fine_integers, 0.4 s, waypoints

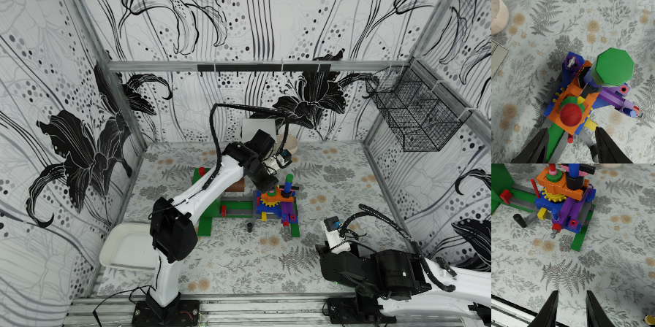R 129 -168 202, 68 23 -69, 31 -95 -1, 30. L 354 -27 210, 23 -43 -87, -89 -46 -1, 45. Camera -125 60 884, 64 -1 -77, -1 -100 0
12935,-16828,20207,-27461,-4276,-11646,3015,35395,-2677,20982,24085,-14624,6354,4546

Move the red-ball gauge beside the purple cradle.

12859,-16781,20048,-27603,-4397,-11633,2918,35638,-2905,20122,24116,-14673,6254,4570
